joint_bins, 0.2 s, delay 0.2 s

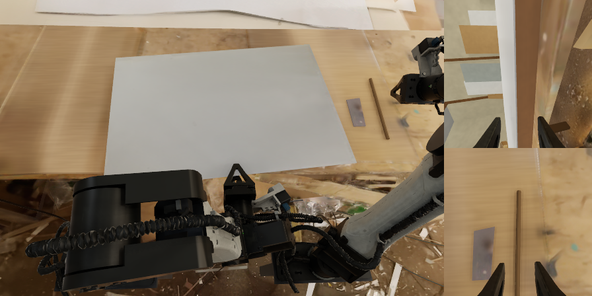R joints -41 113 84 -34 -21 -33, 396 -495 97, 56 -2 -83, -4 -100 -1, 32. L joints -83 114 40 10 -75 26, 200 -54 40, 97 1 -24, -24 -1 -97, 40. Camera -26 -1 617, 46 -3 -89, -3 -100 2

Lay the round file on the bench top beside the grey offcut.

128 128 128 128 128 128 89 123 127 129 126 128 128 110
